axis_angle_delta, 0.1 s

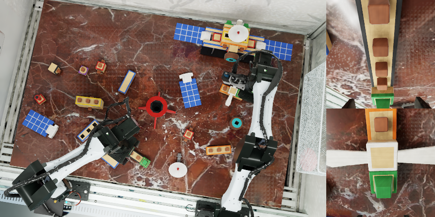R 456 -330 80, -1 0 -100, 96 -28 -1, 37. L 170 66 65, -14 -31 -94, 91 -42 0, 54. Camera 126 -62 1361, 17 3 -98, 15 -99 0

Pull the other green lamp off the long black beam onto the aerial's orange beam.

right rotation: -0.27 -0.89 -0.37 0.1; gripper: 3.5
left position: -0.4 -0.8 -2.2; rotation: 0.54 0.69 -0.49 0.2; gripper: 5.5
